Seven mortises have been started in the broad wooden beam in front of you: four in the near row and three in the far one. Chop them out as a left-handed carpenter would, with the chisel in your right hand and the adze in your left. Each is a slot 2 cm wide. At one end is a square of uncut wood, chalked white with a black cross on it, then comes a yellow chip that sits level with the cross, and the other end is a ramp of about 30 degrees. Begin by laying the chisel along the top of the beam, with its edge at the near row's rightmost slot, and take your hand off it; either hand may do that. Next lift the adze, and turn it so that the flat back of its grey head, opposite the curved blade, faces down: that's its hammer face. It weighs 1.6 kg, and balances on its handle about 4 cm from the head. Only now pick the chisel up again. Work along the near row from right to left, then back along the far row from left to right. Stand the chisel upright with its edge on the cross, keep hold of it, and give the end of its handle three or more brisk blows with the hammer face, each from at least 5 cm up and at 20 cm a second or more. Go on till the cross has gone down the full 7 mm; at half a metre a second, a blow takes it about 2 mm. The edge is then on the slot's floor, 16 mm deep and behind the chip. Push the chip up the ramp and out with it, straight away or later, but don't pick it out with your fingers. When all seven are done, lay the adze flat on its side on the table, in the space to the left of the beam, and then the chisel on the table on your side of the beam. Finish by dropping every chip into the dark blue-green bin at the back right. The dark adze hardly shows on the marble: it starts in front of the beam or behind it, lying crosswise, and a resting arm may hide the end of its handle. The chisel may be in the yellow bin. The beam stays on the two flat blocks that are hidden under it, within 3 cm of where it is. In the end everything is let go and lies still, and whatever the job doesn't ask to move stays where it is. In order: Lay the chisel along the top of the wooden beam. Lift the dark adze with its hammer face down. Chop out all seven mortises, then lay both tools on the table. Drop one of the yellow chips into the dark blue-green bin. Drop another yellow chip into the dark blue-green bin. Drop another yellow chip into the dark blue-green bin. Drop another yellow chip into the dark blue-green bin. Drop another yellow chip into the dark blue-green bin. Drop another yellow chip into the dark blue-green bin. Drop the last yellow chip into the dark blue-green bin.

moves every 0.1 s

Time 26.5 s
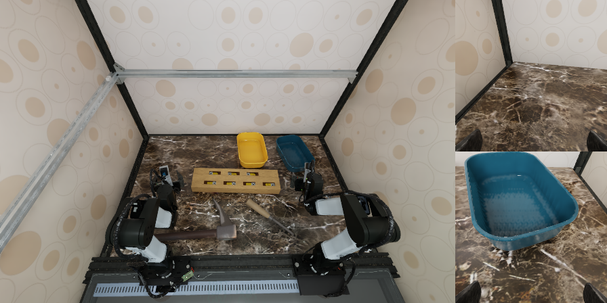C550 R599703377521546586598490482093 L429689372474515595596505526093

R490493492495494499495
R480485485489489499495
R472477479486485498492
R465475478484482498494
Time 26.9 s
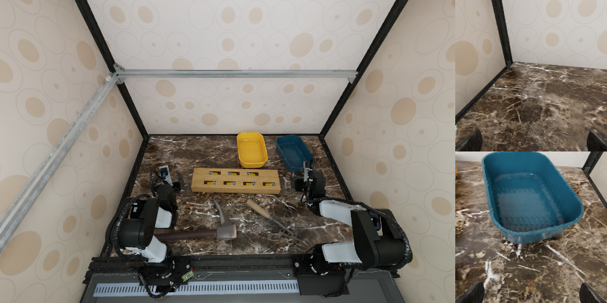C550 R594697373513551585599489491085 L429689372474515595596505526093

R463488473480481496492
R463501467475481495495
R463508463474482494492
R463507463475482493494
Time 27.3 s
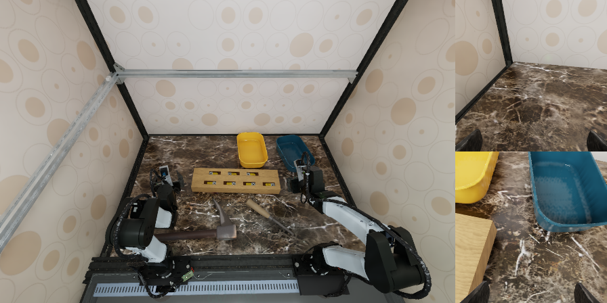C550 R582693367500566575598485513076 L429689372474515595596505526093

R463507464476482492492
R465507464477482492495
R466509465478483492492
R468513464478483491494
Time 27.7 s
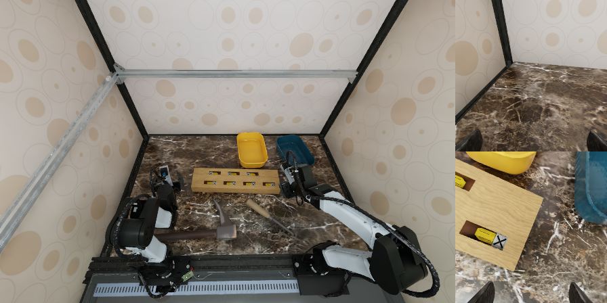C550 R569693358492580560592484535067 L429689372474515595596505526093

R468517464477483490494
R469516464478483490500
R469515466479484490500
R470514466479484491500
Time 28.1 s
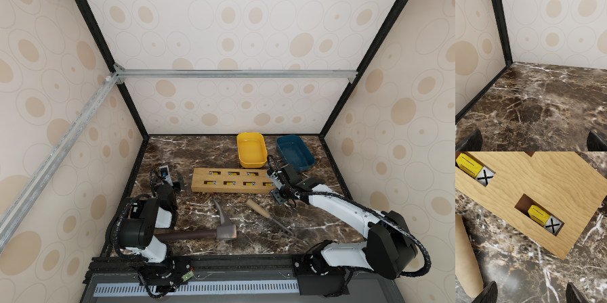C550 R557698349490591541582485555063 L429689372474515595596505526093

R482510474485489493500
R485509476486490494500
R486508477486490494500
R482508478486489494500
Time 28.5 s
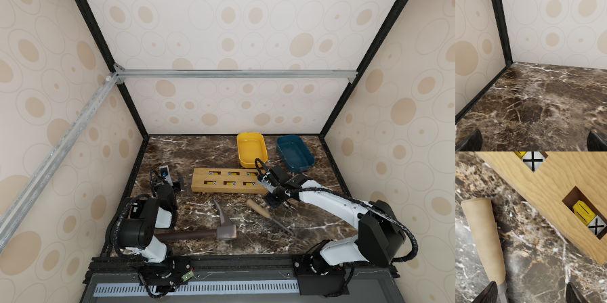C550 R551700344490595529576488564063 L429689372474515595596505526093

R488506482489492495500
R492506483490493495500
R494505484491494495500
R492505485491494495500
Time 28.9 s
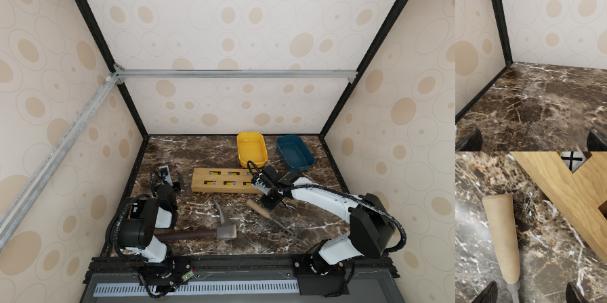C550 R546702341492598520570491570063 L429689372474515595596505526093

R493505485492494496500
R495504486492495496500
R496503487493495496500
R495503487493495496500
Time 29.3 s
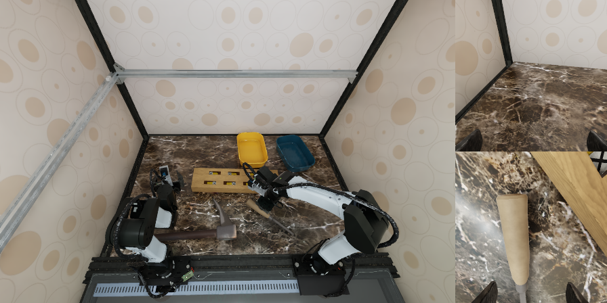C550 R543704339493598516567493574063 L429689372474515595596505526093

R496503487493494496500
R498503488494496496500
R501502490495497497500
R503501491496498497500
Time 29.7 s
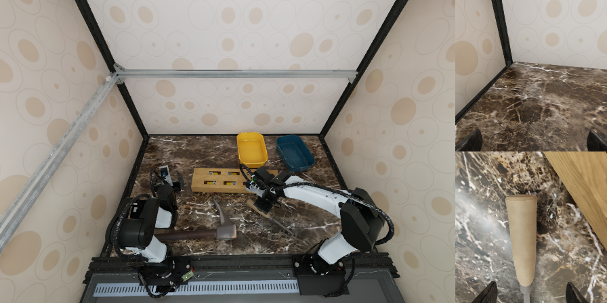C550 R542704338493599513565494576063 L429689372474515595596505526093

R503501492496498497500
R503500492496498497500
R503500492496498497500
R503500493497499498500
R502501495498499498500
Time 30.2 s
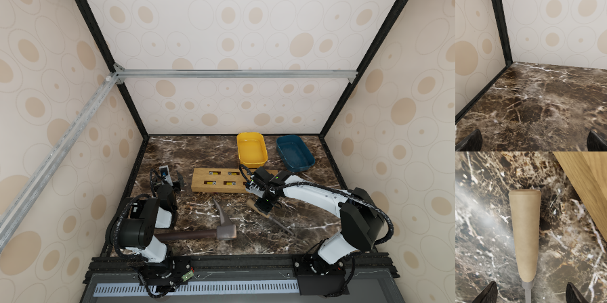C550 R542704337495599511564495576063 L429689372474515595596505526093

R502501497
hold
hold
hold
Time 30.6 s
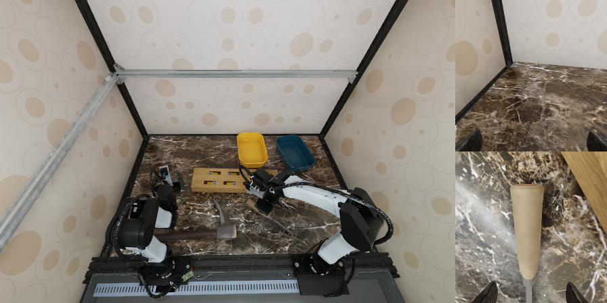C550 R543704336496599510564495577063 L429689372474515595596505526093

hold
R495509503500500503489
R491519505500500506489
R489526507500500508494
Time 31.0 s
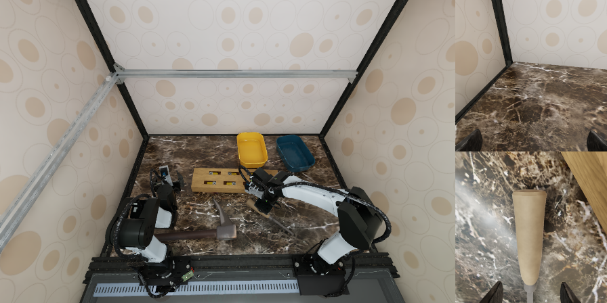C550 R542705337494599510564496577053 L429689372474515595596505526093

R491529507500501508500
R492522507501501507500
R493517509502501506500
R494515508502501504500
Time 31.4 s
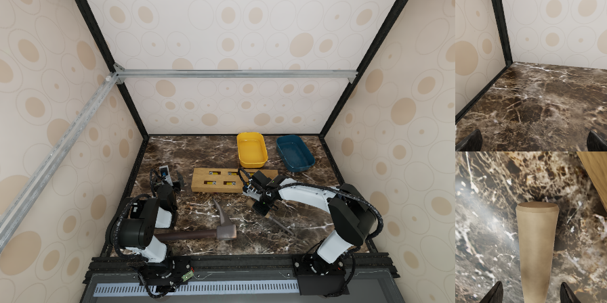C550 R539713337489599509563500578053 L429689372474515595596505526093

R497515506501501503500
R500515504
R501513503
R501513503
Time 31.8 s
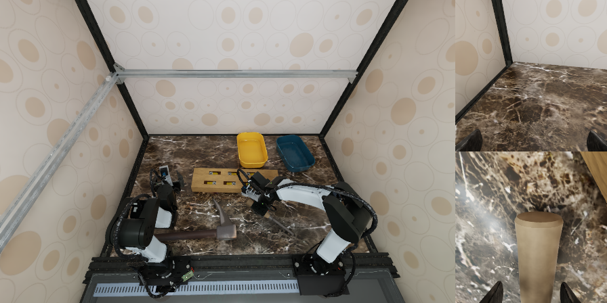C550 R538716338488599509563501578053 L429689372474515595596505526093

R501513503
R502513503
R502510503
R503507502
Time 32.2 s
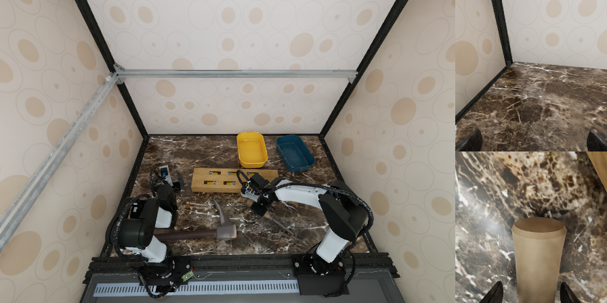C550 R537718339488599509563501578053 L429689372474515595596505526093

R503505502
R504505501
R504505501
R504505501
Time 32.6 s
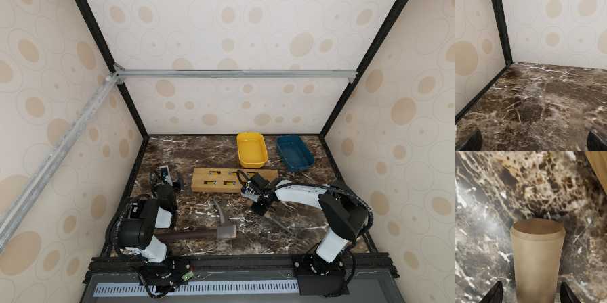C550 R537719339487599509563501578053 L429689372474515595596505526093

R503504501
R501502501
hold
hold
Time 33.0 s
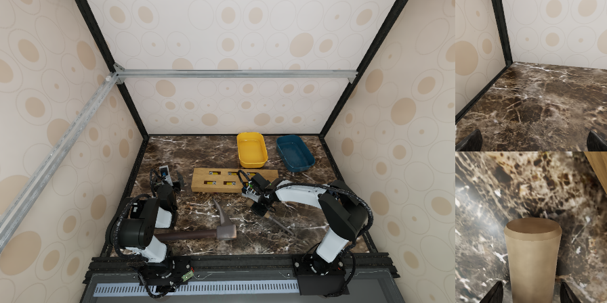C550 R538720339487599509564501577053 L429689372474515595596505526093

hold
hold
R501500499500500500460
R501500499500500500460
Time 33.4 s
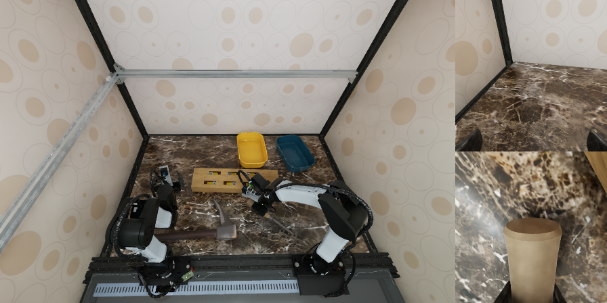C550 R538720339487599509564501577033 L429689372474515595596505526093

R500500499500500500466
R500500499500500500469
R500500499500500500469
R500500499500500500468
R499480498500498500490
R498461497500496500490
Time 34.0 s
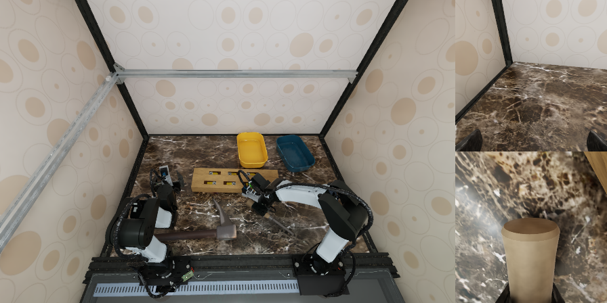C550 R538719339488599508563501577032 L429689372474515595596505526093

R494447499499490502490
R487437504500485505490
R482440513500481506490
R483448515498480505490
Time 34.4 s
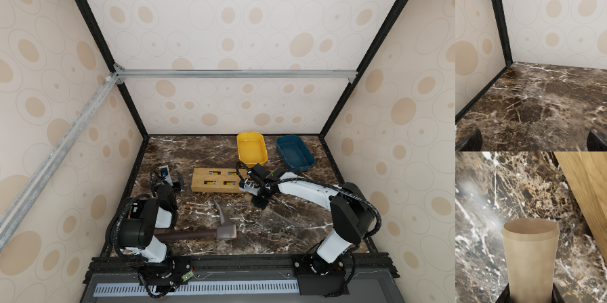C550 R534704342482598507553504585032 L429689372474515595596505526093

R484459521496481502490
R483471524494483500490
R483480525493484498490
R483483526493485498490
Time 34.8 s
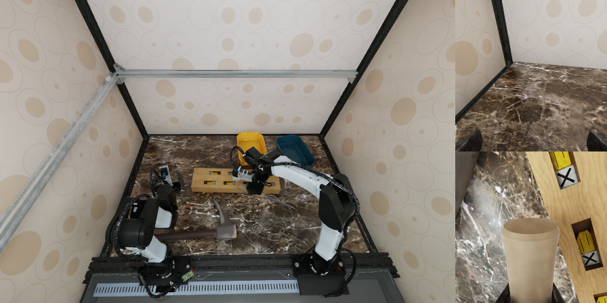C550 R527696352481598500539507592032 L429689372474515595596505526093

R483483527494487499490
R483484528494488500490
R491487515495491500490
R493491513495491499490
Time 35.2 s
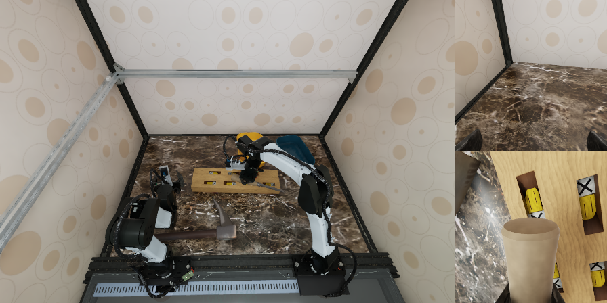C550 R521694364481598496530510595032 L429689372474515595596505526093

R495492510495491499490
R492492514496492499490
R495493509497494500490
R499495503497495499490
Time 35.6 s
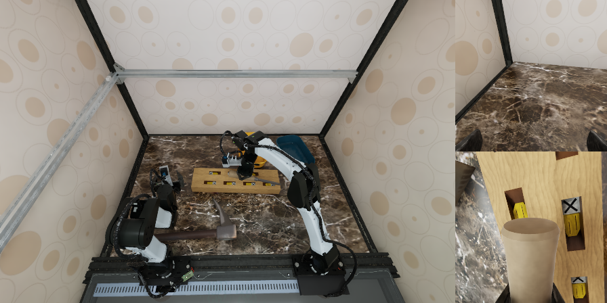C550 R518695369482598493523511597032 L429689372474515595596505526093

R500496501496495500490
R498496504497495500490
R497497505498496501490
R498497503498496500490
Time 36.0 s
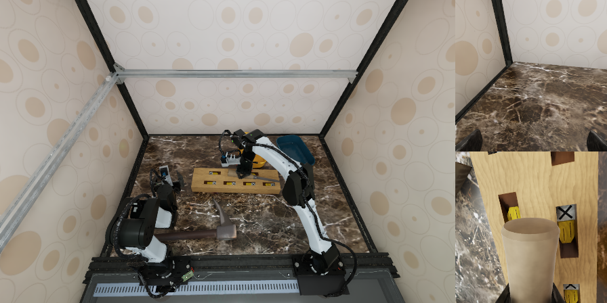C550 R517696372483598491520512597032 L429689372474515595596505526093

R499496502497496500490
R498495503498497501490
R499496502498497501490
R501495498497498500490
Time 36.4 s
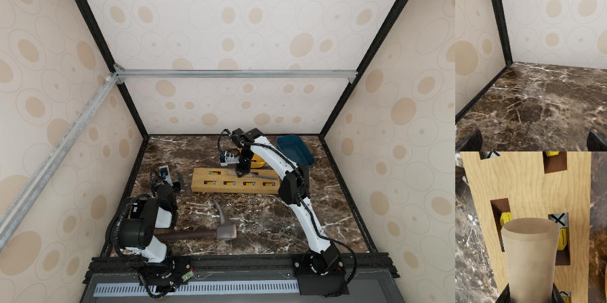C550 R516697374483598491517512598032 L429689372474515595596505526093

R501493497
R501493495
R502493494
R501493495
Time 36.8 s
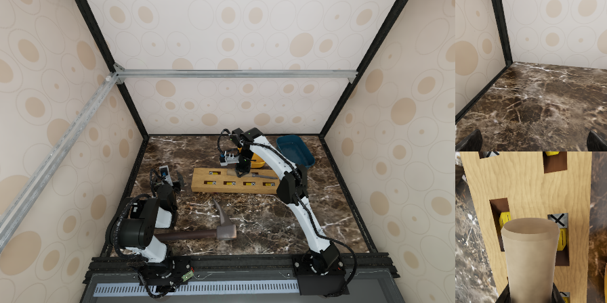C550 R516697375483598490516513598032 L429689372474515595596505526093

R501493496
R500494496
R500496497
R501498498
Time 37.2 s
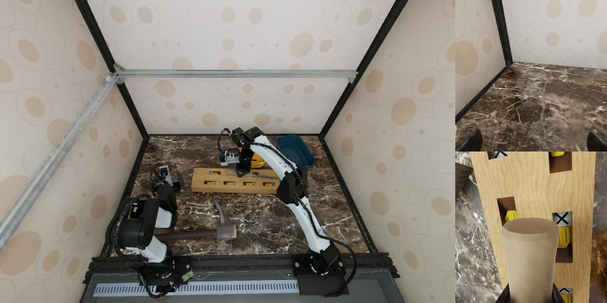C550 R516696374483598488516514598032 L429689372474515595596505526093

hold
hold
hold
R496505501 L509502492495506503495
R493510501500500498490 L517503484489511506495
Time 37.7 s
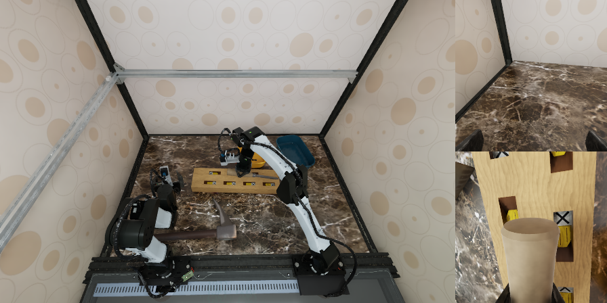C550 R516696374483598488516515598032 L430690371475517595597507524090

R490515501 L524504477485517509493
R489519501500500496490 L529508475482520511495
R490518498500500496490 L531521473477521512493
R489515498501500496490 L532531471474522513495
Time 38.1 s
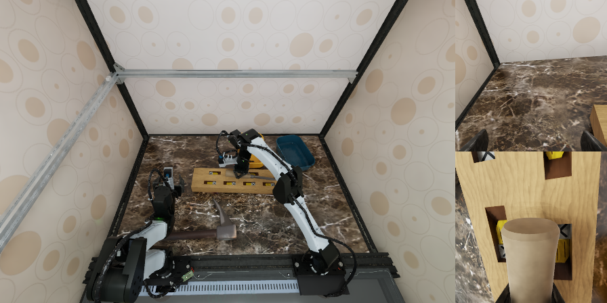C550 R514701375484598487515516598032 L437685364489523597598516508081

R492512497501501497490 L532533468473522514493
R494511499502501498490 L531532467473523514495
R497508500502501498490 L530527467474523514493
R497503501503501498490 L529521468476523513495
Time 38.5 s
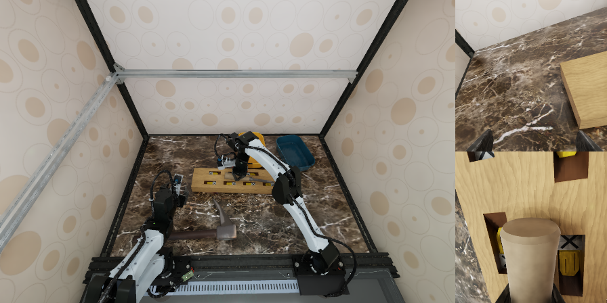C550 R513704373485598485515517597032 L444691356502541591595526486073

R497501501503501498514 L529515467477523513493
R497501501503501498514 L529514465478523512495
R501487501506501499514 L526512466479522512493
R505472502508501499500 L522511466481520511495
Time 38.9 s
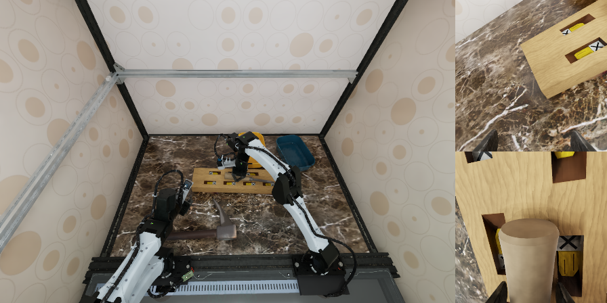C550 R513704373486598486516516597045 L453693346516560578585532458064

R506466502509501500500 L517508472485516509500
R512456500513500497506 L517506470485517508495
R518451497515500494506 L519503468484519508495
R515461496512501494500 L521500465483521509493
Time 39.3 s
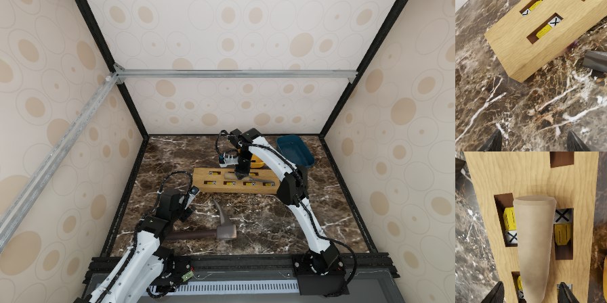C550 R516694373489599494516507598051 L459695338523573565573531440057

R508474498509501496500 L522500463483522509495
R504490499505501497500 L520504461482522510500
R504498499502501497500 L517507460480521510500
R503497499502501498500 L516507460480521510500
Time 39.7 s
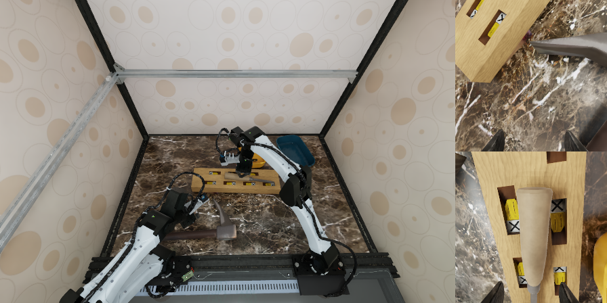C550 R518691373491600498516503599051 L466695328528584547555526421054

R501495500 L516506461481521510500
R501495499 L515508462481521510500
R500493500 L514509463481521510500
R499493501 L513512466482520510500
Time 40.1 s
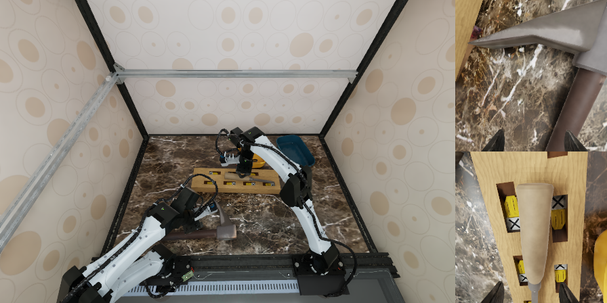C550 R518690372492600499517502599051 L471698319526593525534515407054

R499494501 L512512470485518509500
R499497501 L509510476488515507500
L506508482491512506500
L505505487493510504500
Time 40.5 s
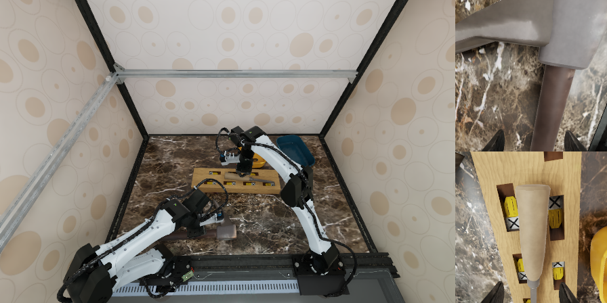C550 R518689373491600501517501599051 L474703313521597511520507402054

L505505488494509504500
L504505490494508503500
L505504491495508503500
L505503492496507502500
